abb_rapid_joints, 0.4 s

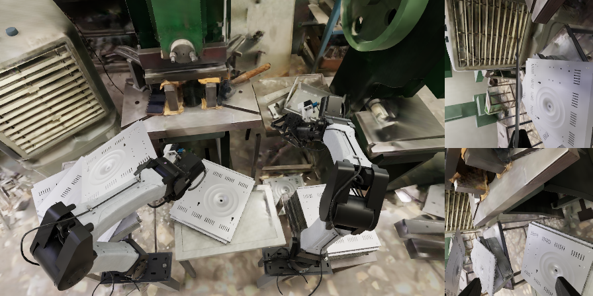R joints -14 93 68 -36 -46 21, 394 -226 183, 51 61 -60, -15 -63 -77, 66. L joints -42 77 52 -65 -64 -8, 255 227 195, 60 67 -44, -19 -41 -89, 2. Camera -123 0 880, 54 -3 -84, -4 -100 1
T_ROB_R: MoveAbsJ [-14.2,92.8,68.4,-36.2,-46.1,21.3], vmax, fine, tool0;
T_ROB_R: g_MoveTo 66.3;
T_ROB_L: MoveAbsJ [-41.5,76.6,51.7,-65.4,-63.9,-7.8], vmax, fine, tool0;
T_ROB_L: g_MoveTo 2.2;

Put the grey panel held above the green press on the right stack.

T_ROB_R: MoveAbsJ [-14.4,100.0,61.2,-10.9,-58.5,38.1], vmax, fine, tool0;
T_ROB_R: g_MoveTo 65.0;
T_ROB_L: MoveAbsJ [-44.8,59.2,46.3,-38.6,-61.8,30.3], vmax, fine, tool0;
T_ROB_L: g_MoveTo 0.0;
